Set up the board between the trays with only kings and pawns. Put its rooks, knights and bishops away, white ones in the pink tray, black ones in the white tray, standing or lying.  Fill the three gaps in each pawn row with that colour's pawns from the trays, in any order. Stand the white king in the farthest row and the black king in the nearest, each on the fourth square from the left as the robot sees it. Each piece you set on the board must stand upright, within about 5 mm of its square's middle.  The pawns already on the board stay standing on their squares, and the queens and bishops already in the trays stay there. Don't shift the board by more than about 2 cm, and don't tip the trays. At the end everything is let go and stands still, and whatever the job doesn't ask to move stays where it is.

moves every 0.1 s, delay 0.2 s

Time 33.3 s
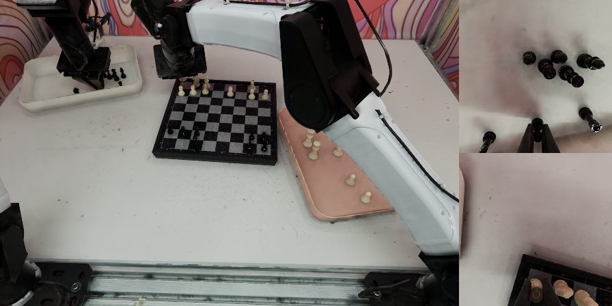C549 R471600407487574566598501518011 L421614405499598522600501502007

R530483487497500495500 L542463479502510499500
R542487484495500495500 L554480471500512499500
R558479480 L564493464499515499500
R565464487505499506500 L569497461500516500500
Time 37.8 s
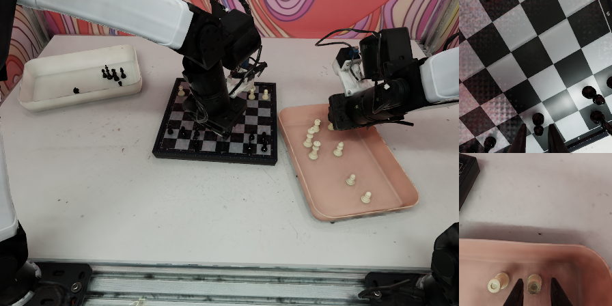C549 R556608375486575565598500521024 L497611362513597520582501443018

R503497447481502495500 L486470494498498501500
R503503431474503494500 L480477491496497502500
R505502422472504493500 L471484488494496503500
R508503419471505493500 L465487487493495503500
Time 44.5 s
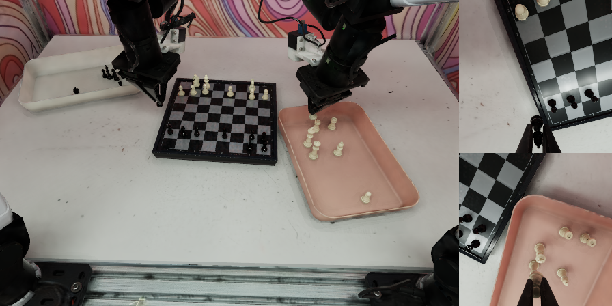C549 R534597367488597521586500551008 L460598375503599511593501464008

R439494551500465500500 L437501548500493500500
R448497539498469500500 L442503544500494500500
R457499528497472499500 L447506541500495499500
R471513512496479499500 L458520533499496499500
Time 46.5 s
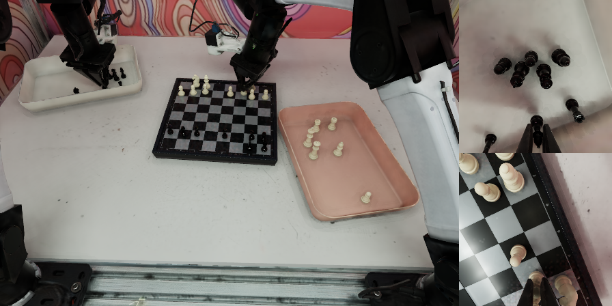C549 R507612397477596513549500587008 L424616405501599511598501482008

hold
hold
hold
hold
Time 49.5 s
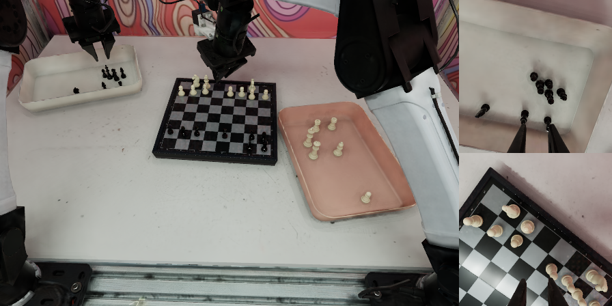C549 R491602397485592536590498543019 L425601417482596523578500562019

R494510526516538505500 L486516498502465508500
R501506520512527504500 L488507496502476507500
R504493516510518503500 L491496496502485506500
R501483515510512504500 L493490497503491506500
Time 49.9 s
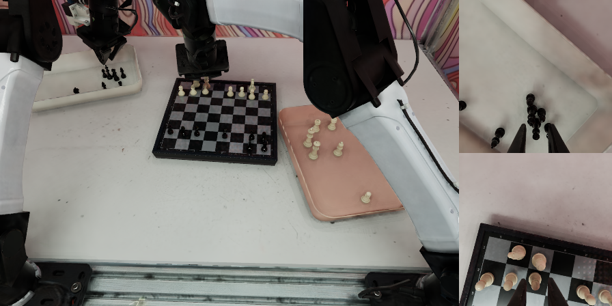C549 R486609401499587550600497507019 L423610420469594516549501587019

R499483513509508503500 L494490499502495505500
R499488511507506502500 L496492498501497505500
R499488510507505501500 L496492498501498504500
R499488510507505501500 L496492498501498504500
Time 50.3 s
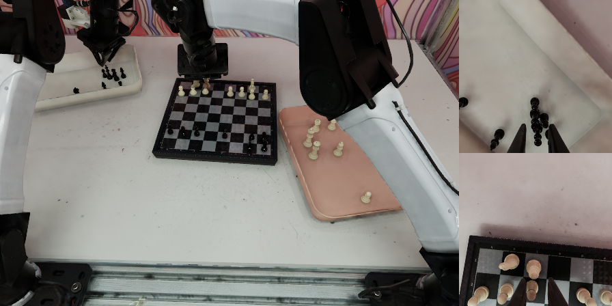C549 R487608402501585552600498501019 L422609420467593516544500590019

R499491507505504501500 L497492498500499504500
R499496504503502500500 L498493498
R499499502 L499494499
L499496501
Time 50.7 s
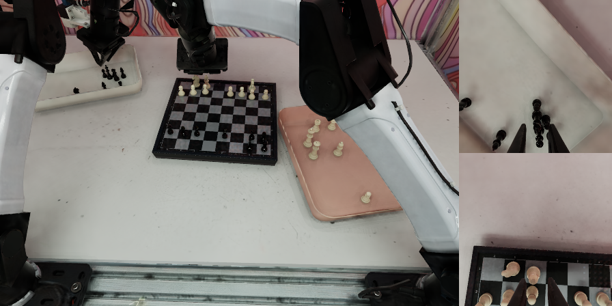C549 R487605405503582557600499497019 L421608420464592515543502590019

L499498501
L500498501
hold
hold
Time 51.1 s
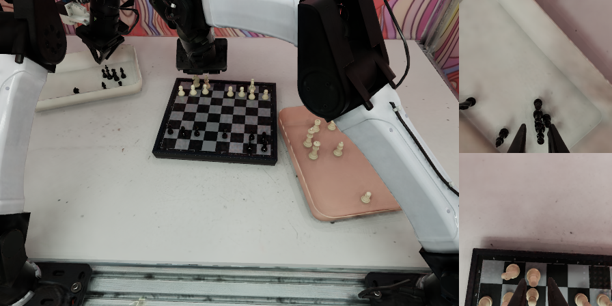C549 R487605405503582557600498496019 L421607420463592516543502590019

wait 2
R499503499 L501503500
R499505498 L502506500
R499508498 L502509500
R499512498 L503512500
R501515497 L502514499
R502516497 L503514500
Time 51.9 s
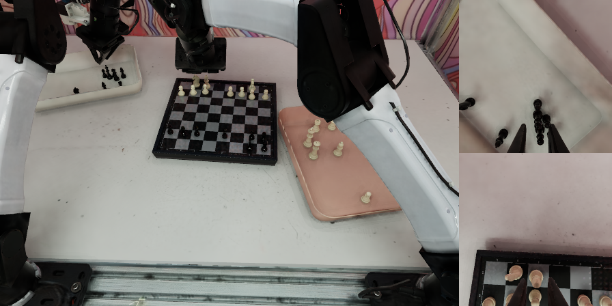C549 R486605405502581558600500497019 L421608420463592515543502590019

R502516497 L502512501
R502514497 L502509502
R502511498 L502507501
R502511497 L502506501
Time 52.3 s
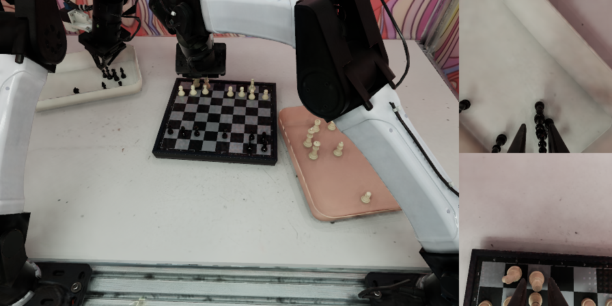C549 R486608405502581558600499497019 L421612420463592515543503590019

R502509497 L502504501
R502508497 L502503500
R503508497 L502503500
R503508497 L502503499
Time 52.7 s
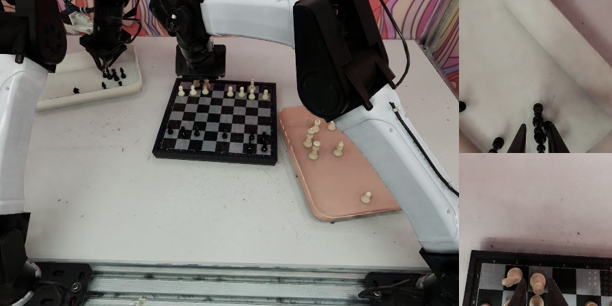C549 R486609405502581558600500497019 L421613420463592515543502590019

R503508497
R503507497
R502505498 L501498501
R501502499 L500497501
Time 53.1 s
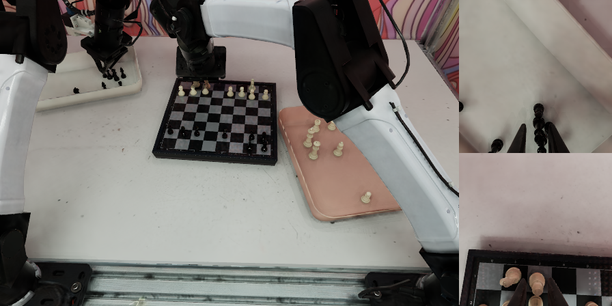C549 R486610405503582557600499497019 L422614419463592515543503590019

L500497500
L500497500
L500497500
L500497500
L500497500
R500499500500500501495 L500497500501500499495
R500499500500500501495 L500497500501500499495
R500498500500500501494 L500497500501500499494
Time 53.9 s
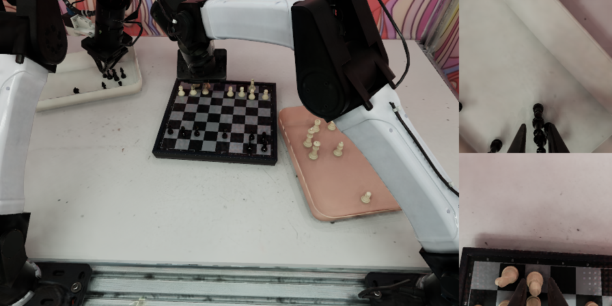C549 R486611404503582557600498497017 L422614419463592515543503590016

R499496501501500501495 L501498502501500499495
R499495501501500501495 L501499501501500499495
R499496500501500501495 L500500500500500500495
R500496500500500501495 L500501500500500500495
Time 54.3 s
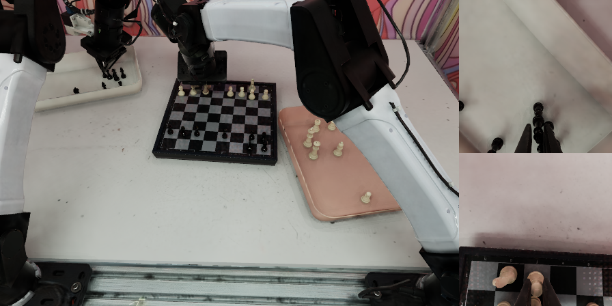C549 R486612404503582557600498497010 L422614420463592516543502590008

R500496500500500501495 L500500500500500500495
R500496499500500500507 L500501500500500500495
R500496499 L500501500500500500495
R500488499 L500491500500500500507
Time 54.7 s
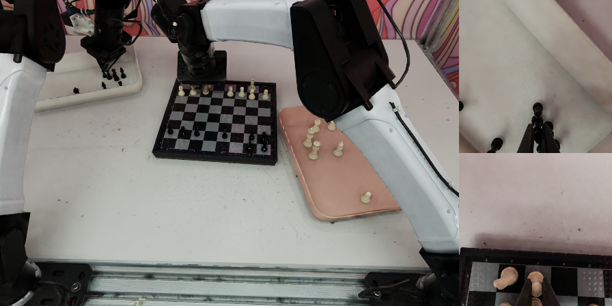C549 R486612404503582557600499497010 L422614420463592516543502590007

R500480499 L500481500
R500460500 L500459500502500505500
R499442501 L499441501505500511500
R500442501504500501500 L500444497505500514500
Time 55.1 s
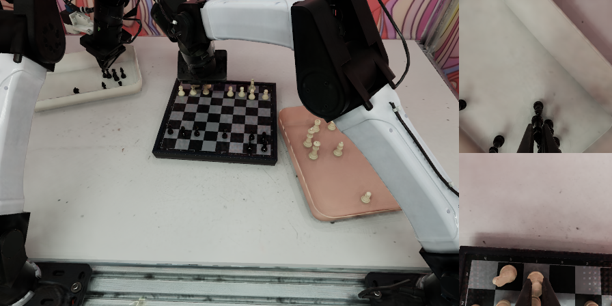C549 R486609404503582557600498497010 L422609420463591517543500590007

R504461496504500498500 L499452492504500516500
R514495487496500493500 L506470484497505504500
R517500484493499493500 L511484480492509492500
R526496477495497496500 L525494470491517491500
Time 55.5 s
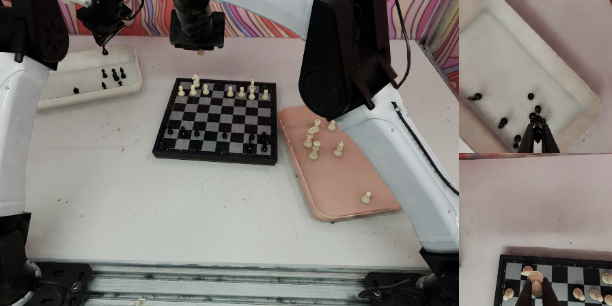C549 R485592405500579561600503497010 L425594420457587524545498589007

R532492470498495498500 L539501461492524493500
R539486462501492501500 L554503452495532497500
R535477466507490506500 L569498459502539497500
R537480464507489507500 L576497462505542497500
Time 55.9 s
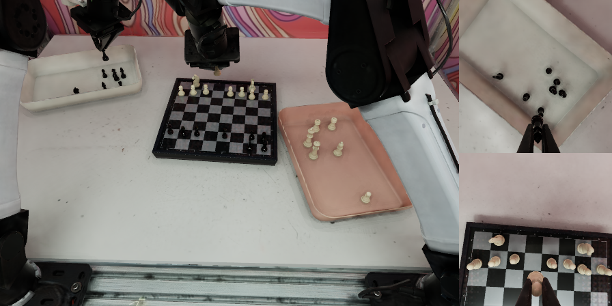C549 R497596391505586552600494500010 L432593404466592518560506580007

R540486464507489506500 L574498464505542497500
R542491464506489505500 L570501463504541498500
R544493462505488504500 L569503461503541499500
R544498460505488503500 L570503458502541499500
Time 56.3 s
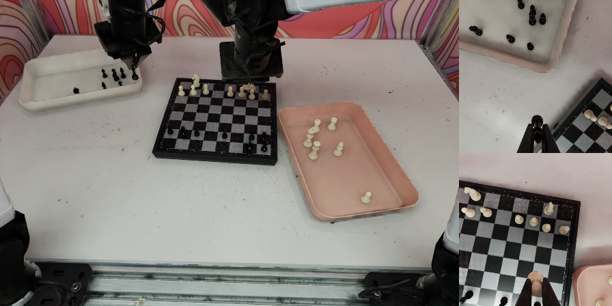C549 R513592374497584554599497510010 L455592386480593532588503547007

R545501459504487503500 L571503457502541499500
R543517460503488502500 L565504460502538499500
R540529462503488501500 L559506463502535499500
R532541468502489500500 L547518472501528500500
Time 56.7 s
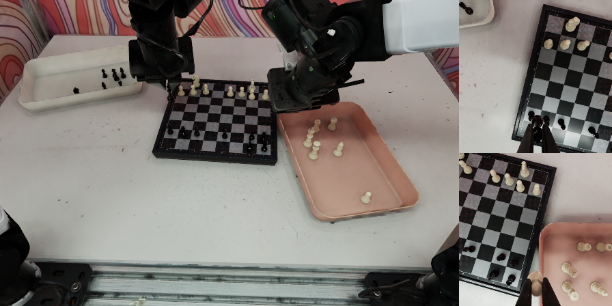C549 R531594356489583555598500520010 L476592368497592538600502505007

R526544474502489501500 L539530479501522500500
R515536486503491502500 L526538489501515500500
R508529493504493502500 L519540496501509499500
R498516502505494503500 L514533504502505499500
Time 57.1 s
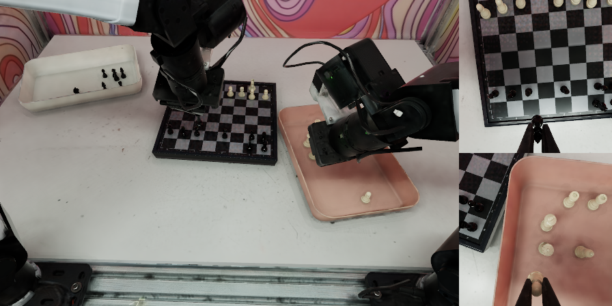C549 R543610342486584552596499527010 L487598357506593537598502480007

R494510507504496503500 L512528507502503499500
R493503510504497502500 L510520506501503499500
R494501509503498501500 L508514505
R497501506 L507511504
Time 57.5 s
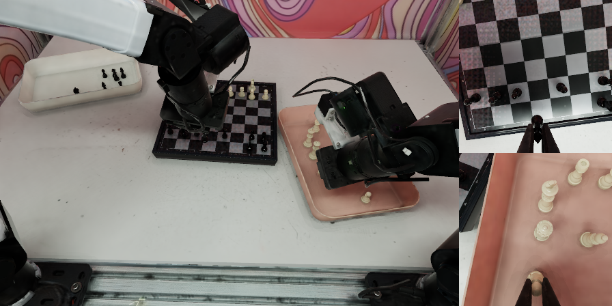C549 R544614342483583554595500531010 L489605356508592538597501477007

R498502504 L506511503
R499503503 L505512503
R499503503 L504512502
R500503502 L503510502
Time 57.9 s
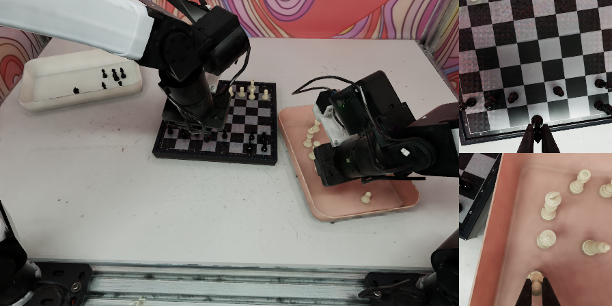C549 R543614343482582555595500531010 L490605357509592539597500477007

L503505501
L502501501
hold
hold
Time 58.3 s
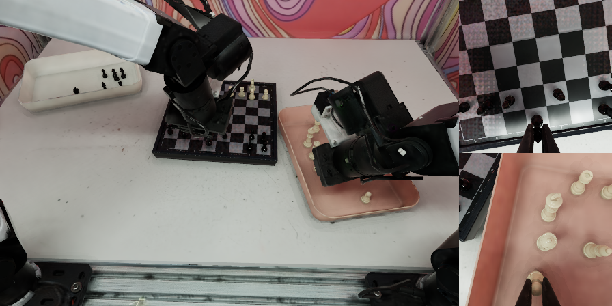C549 R543615343482582555595500532010 L490608357509592538597501475007

hold
R500503499 L500502500
R500505499 L500503500
R500504500500500500514 L500503500500500500515
R499501500500500501509 L499502499500500500515
R499499501 L499502499500500500510
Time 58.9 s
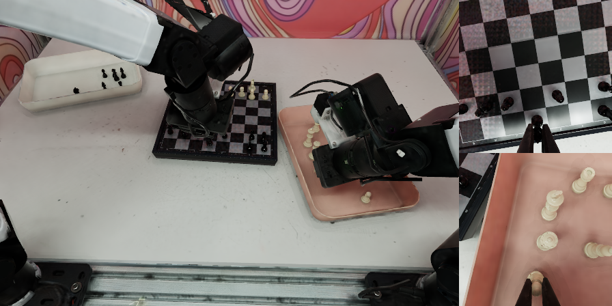C549 R543616343482582554595499532014 L491608358509592538597501475011

L498502499
L498502498
L498502498
hold
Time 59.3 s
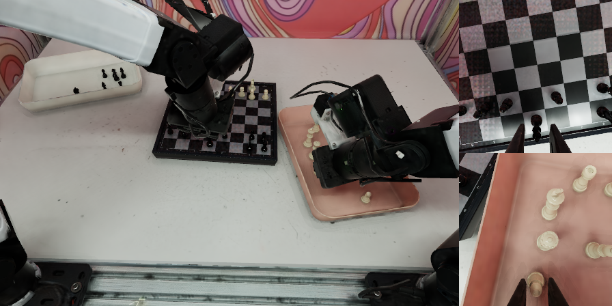C549 R543616343481582554595500532019 L491608358509592538597501475021

R500490500 L499492500
R500482500 L500483500
R500468500 L500469500
R499457502 L501456501
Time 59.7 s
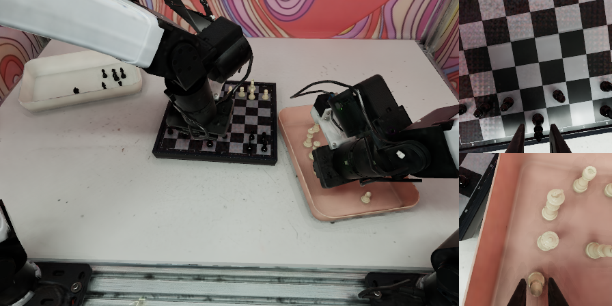C549 R543615343481582555595500532019 L490609357508592537597501475021

R502465499499501499500 L504457502501501499500
R507481493496502497500 L504466500501503499500
R519497482491504495500 L513481496497514501500
R527501477489507494500 L522489494495523502500
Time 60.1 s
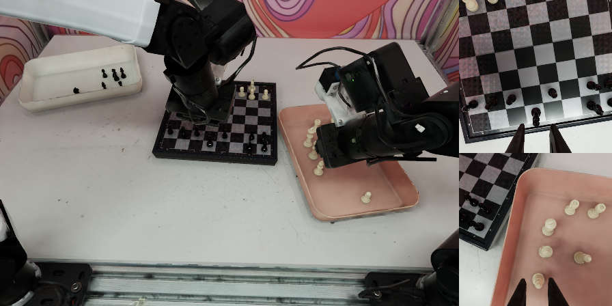C549 R542603344479579557595502532019 L492600358509592538597501474021

R536498472487511495500 L537499495493536503500
R542500467485513495500 L547512494492545504500
R540510468485513496500 L543521492492545506500
R534520469485511496500 L537521491493541505500
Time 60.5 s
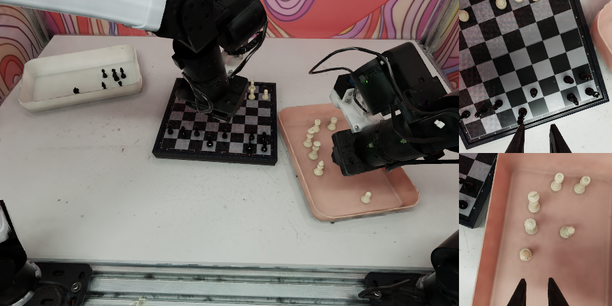C549 R551604337487585550597500524019 L501600357516594529586501449021

R522524475488507497500 L524511493495529503500
R515524479490504498500 L516503496498519501500
R507513487493502499500 L508497498499510500500
R504506492496501500500 L505495500500505499500
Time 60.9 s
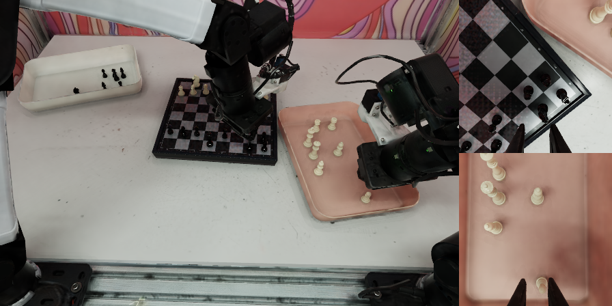C549 R559609331493590543599500516019 L509607355518597517564501424021

R502502495497501499500 L504495501
R502502495 L504495501
R502502495497501499500 L504495501
R502501495 L504496502
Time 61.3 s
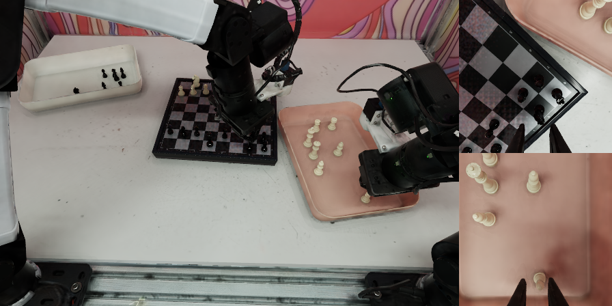C549 R560610330493591542599500515019 L509607354519597516561501421021

R502501496 L503496502
R501501496 L502497501
R501500498
hold
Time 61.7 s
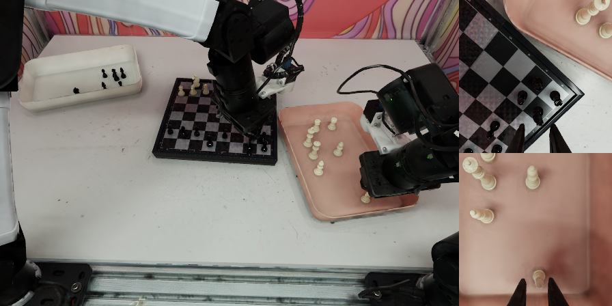C549 R560611329494592540599500515019 L510606355520596517561501421021

hold
hold
R499498502
R499498502
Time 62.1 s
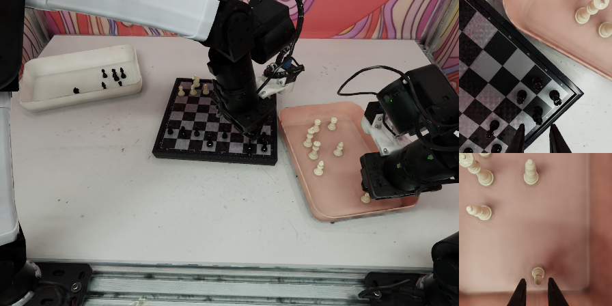C549 R561611328494592539599500514019 L510606355520597516561501421021

R499498502
R499498502
R500498502
R500498502
R501501502 L500503500
R501504501 L500506499
R501507500 L500509499
R502510500 L500512499
R502514499 L499515498
R502516497 L498518497
R501515498 L498517497
R501514498 L498515497
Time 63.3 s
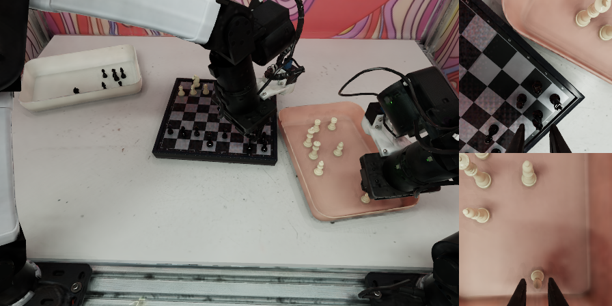C549 R561613329494591540599501513019 L511608355520596517561501421021

R501512498 L499513497
R501512498 L498511497
R501510498 L498510497
R501509497 L498509497
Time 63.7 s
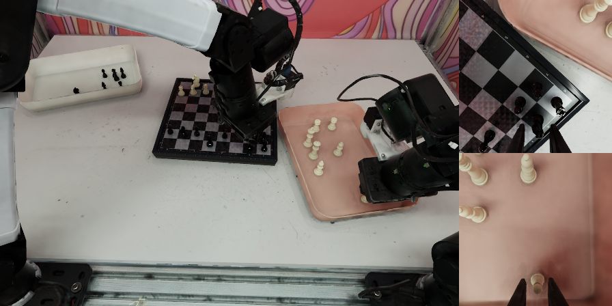C549 R561614329494591541599501513019 L511610355521596517561501421021

R502508497 L498508497
R502508496 L497508496
R502508496 L497507497
R501506497 L499504498
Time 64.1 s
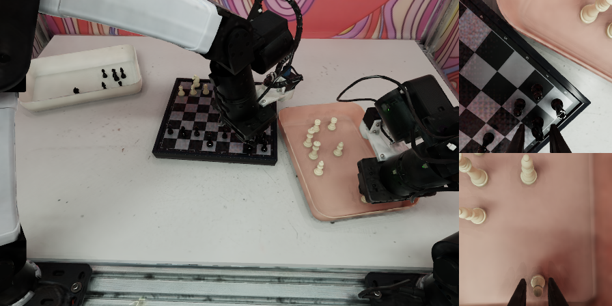C549 R561615329494591541599501513019 L510612355520596517561501421021

R500503499
hold
hold
hold
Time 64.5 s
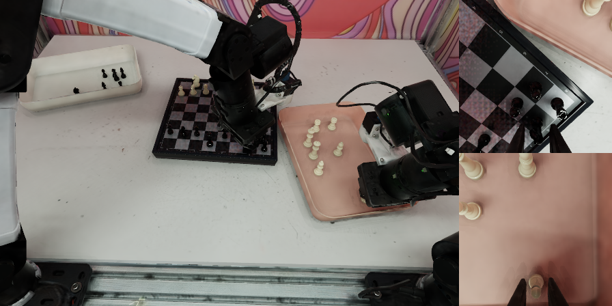C549 R561616329494591540599500514019 L510613354520597516561501420021

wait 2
R500500499500500500495 L499500500500500500495
R500500499500500500495 L499500500499500500495
R500500499500500500494 L499500500500500500494
R500500500500500500495 L499500500500500500494
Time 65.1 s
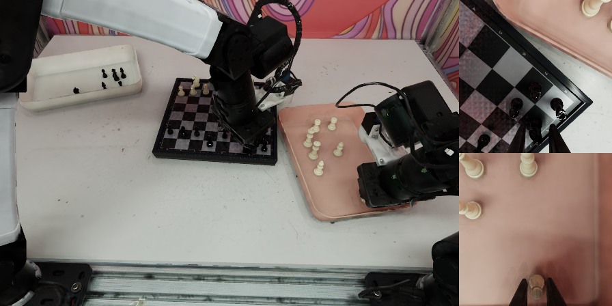C549 R561617328494591540599500514015 L510613354520597516561501420017

R500500500500500500495 L499500500500500500494
R500500500500500500495 L499499500500500500495
R500500500500500500495 L500499500500500500495
R500500500500500500495 L500499500500500500495
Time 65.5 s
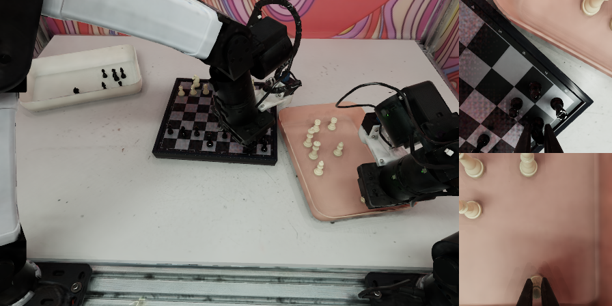C549 R561617328494592540599500514007 L510613354520597516561501420010

R500500500500500500495 L500499500500500500495
R500500500500500500495 L500499500500500500507
R500490500500500500507 L500489500
R500480500 L500478501
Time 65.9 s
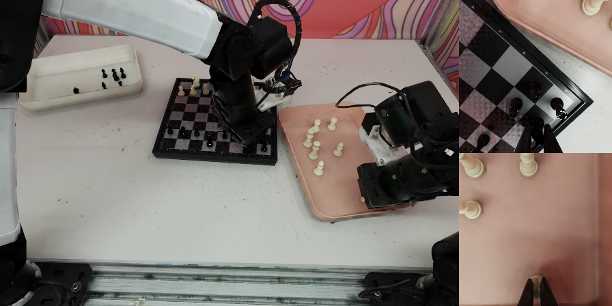C549 R561617328494592540599500514007 L510613354520597516561501420010

R499458501 L497457502
R497437504 L497438504501499499500
R489436510 L485440510501496499500
R485448511497500499500 L471449513501493499500
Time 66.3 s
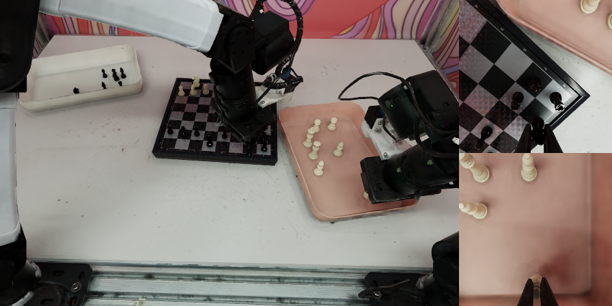C549 R560607330493591541599501514007 L510607354518597515561501420010

R474474519495499497500 L447468523500488500500
R466489529495500497500 L432481530500485500500
R453495543498500498500 L422488535500483500500
R443491557503501500500 L418491537501483500500
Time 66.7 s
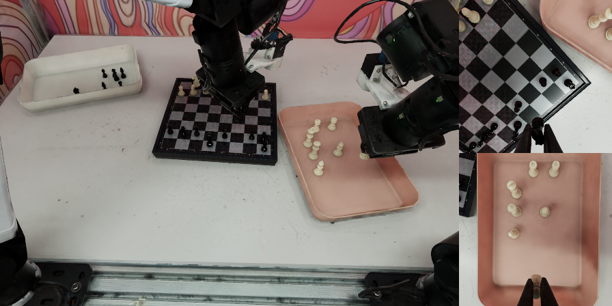C549 R552595336493593537598500519007 L499596362518597518570500428010

R436487566506500503500 L420490539502483499500
R434486570507500503500 L421490539502484499500
R434487568506500503500 L422489540503484498500
R434489566506500502500 L423489540503485498500
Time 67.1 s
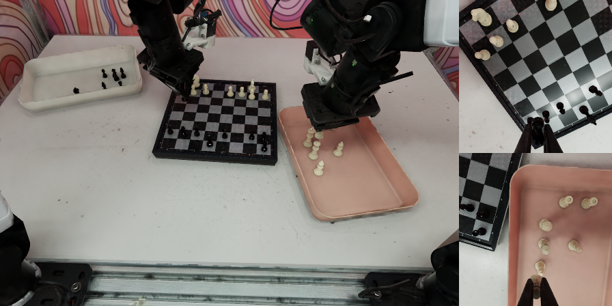C549 R535596354493594534598499522007 L471597376511597520585501447010

R435490563505499502500 L424489541503485499500
R437492561504499501500 L425489544503485499500
R442498556 L426499544501485499500
R445503550500499499500 L426508541500485499500
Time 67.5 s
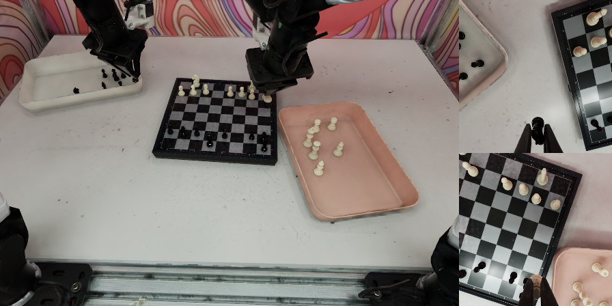C549 R513594377489592538597501525007 L445595391507597524594501467010

R456520539 L435526534500487499500
R465533530498499497500 L445539529500489500500
R478540516497499496500 L463542523501493500500
R483537510498499497500 L474538523503496500500
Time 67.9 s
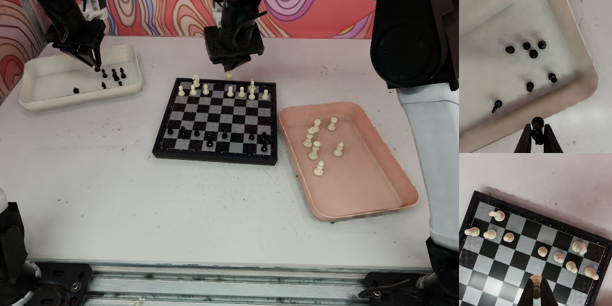C549 R497599395488591539596502526007 L421603402503597522599500486010

R489525504 L485525519505499500500
R491513504 L492517514505500500500
R492505505503500502500 L496512508504501500500
R493506503 L498510506
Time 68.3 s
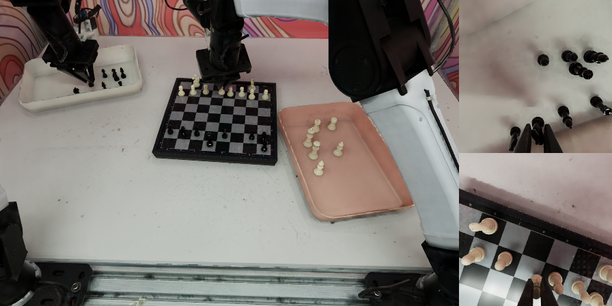C549 R494610397491593536596499527007 L416614406502597523599501490010

R495507501 L498507504
R496505500 L498505504
R496503500 L498504503
R497504499 L498503502
